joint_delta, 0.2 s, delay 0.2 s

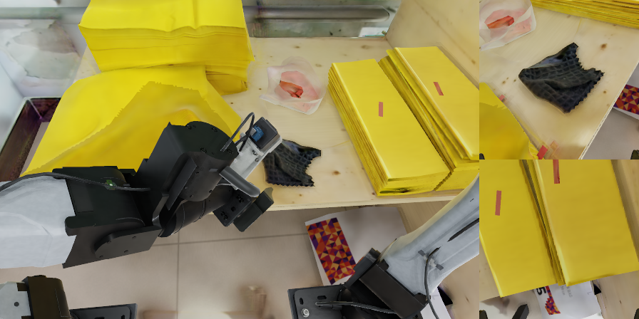R joints -53 101 119 -89 -15 -35, 252 -495 299, 41 -10 -91, -27 -96 -1, 92. L joints -65 65 32 0 -17 4, 188 -62 157, 60 -61 -52, -78 -58 -23, 92. Camera -83 -5 545, 60 -10 -79, -10 -99 5

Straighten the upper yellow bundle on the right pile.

R500509517492502500501 L500500500500500500501
